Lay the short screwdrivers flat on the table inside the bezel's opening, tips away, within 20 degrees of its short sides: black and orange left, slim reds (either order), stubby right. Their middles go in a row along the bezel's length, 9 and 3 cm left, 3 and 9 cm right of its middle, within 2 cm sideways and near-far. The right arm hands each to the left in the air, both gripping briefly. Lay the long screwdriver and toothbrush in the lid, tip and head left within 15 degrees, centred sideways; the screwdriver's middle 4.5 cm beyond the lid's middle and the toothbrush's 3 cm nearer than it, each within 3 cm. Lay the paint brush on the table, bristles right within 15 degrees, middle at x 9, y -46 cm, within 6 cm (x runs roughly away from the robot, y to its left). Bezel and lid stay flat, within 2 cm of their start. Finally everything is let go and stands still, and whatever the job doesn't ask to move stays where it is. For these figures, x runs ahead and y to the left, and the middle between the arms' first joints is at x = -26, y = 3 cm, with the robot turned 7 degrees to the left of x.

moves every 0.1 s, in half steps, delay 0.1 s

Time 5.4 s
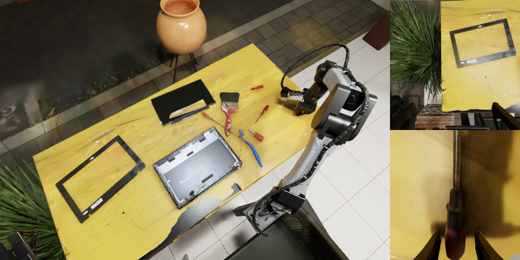C566 R617697365500600499541500591044 L402621238473588538584502554093

R499538486490504502500
R501526489493504501489
R502516492496504498489
R500516487494504499477
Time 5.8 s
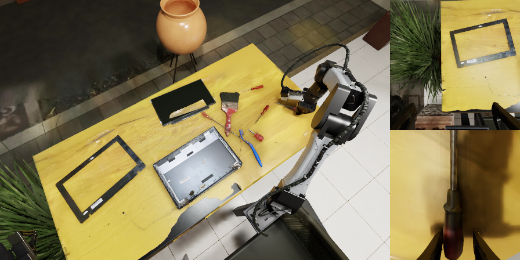C566 R617697365501600500541500591030 L402621238473588538584502554093

R500518487494504499482
R500518487494504499490
R500518487494504499494
R500516487494504499494
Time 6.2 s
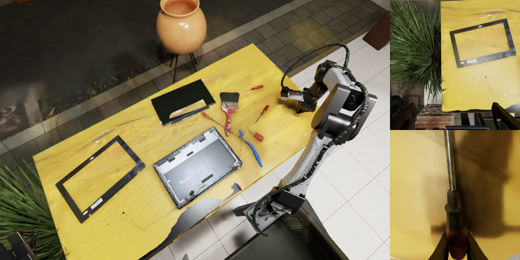C566 R617697365501600500541500591023 L402621238473588538584502554093

R500518487494504499494
R500498487
R499478488496502498490
R481444481495504502490
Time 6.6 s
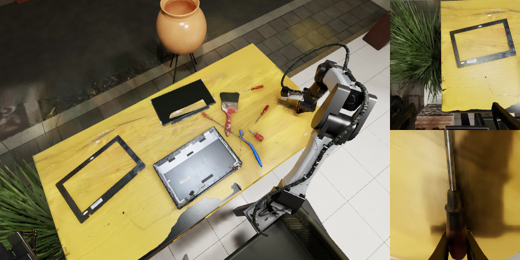C566 R617697365501600500542500591023 L402621238473588538584502554093

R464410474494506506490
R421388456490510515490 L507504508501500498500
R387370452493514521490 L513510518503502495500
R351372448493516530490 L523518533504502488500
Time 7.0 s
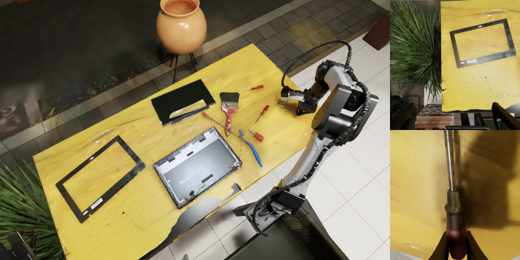C566 R612690360496600493547508588015 L402621238473588538584502554093

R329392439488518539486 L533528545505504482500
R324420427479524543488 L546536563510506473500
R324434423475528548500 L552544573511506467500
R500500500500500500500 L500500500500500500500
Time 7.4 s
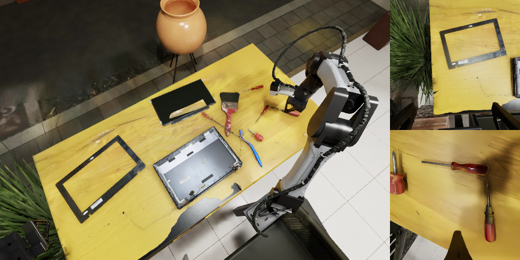C566 R587679351479597485552524582000 L408626246483589542586492551093

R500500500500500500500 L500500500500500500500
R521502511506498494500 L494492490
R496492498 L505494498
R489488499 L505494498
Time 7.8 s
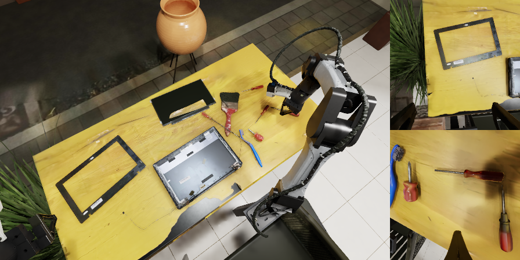C566 R589680351478596485553525581000 L408627246484590541585492551093

R490488502 L505494498
R491488500 L505494498
R495468502504494497514 L505494498
R500450504506494497512 L504494497
R535430519515490490521 L504494497
R569418532522484484512 L502496496
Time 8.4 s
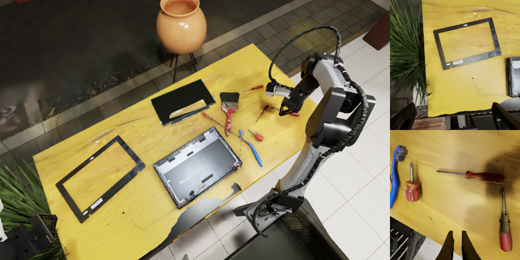C566 R589677352480597486552523582017 L408626246484589542586492551093

R600438542526478477519
R622470542526476473513
R612526532520474470514
R595570534520472470507
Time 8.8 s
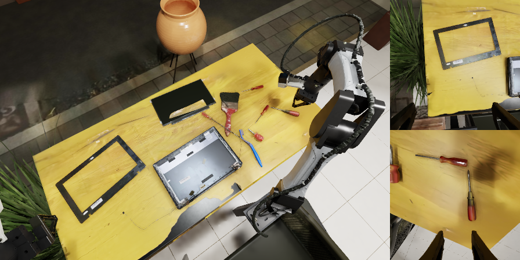C566 R605672359493600499545504589041 L409626246484589542586492551093

R565586532518474474500
R547582531518478478500
R536554535519486481500
R528536533517490484500
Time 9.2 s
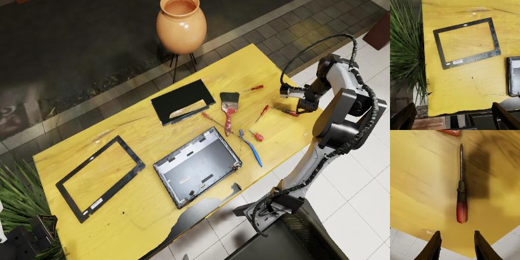C566 R610685359500600502538498593043 L409626246484589542586492551093

R521516529515494490500
R518504521511496492500
R514498516507496495500
R511498508505496496500
